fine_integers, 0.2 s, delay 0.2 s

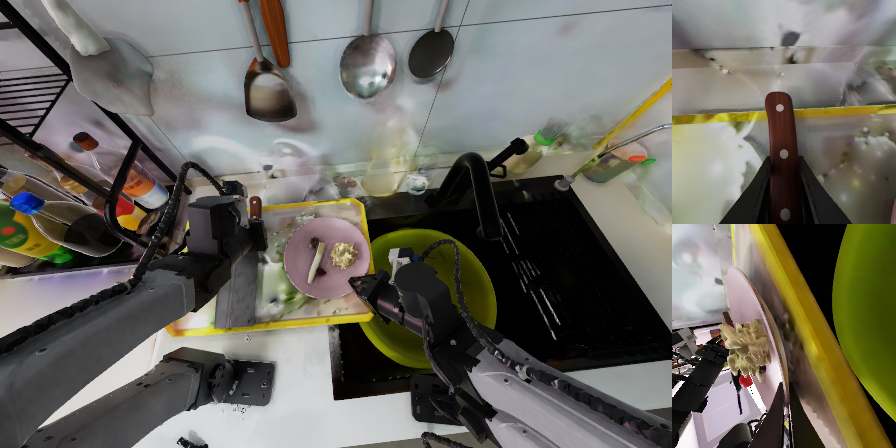R 196 -18 36, 45 69 -57, -31 -47 -82, 5. L 316 222 50, 72 5 -70, 10 -99 4, 27. Camera 66 -9 551, 46 7 -88, 7 -100 -4
19603,-1827,3635,-21013,6293,-3241,486,31624,22173,4982,-28852,-1750,-12254,2717

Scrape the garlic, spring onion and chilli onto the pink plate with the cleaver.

20600,-3357,2859,-21136,7132,-4268,0,30507,22409,3033,-29030,-1473,-11298,286
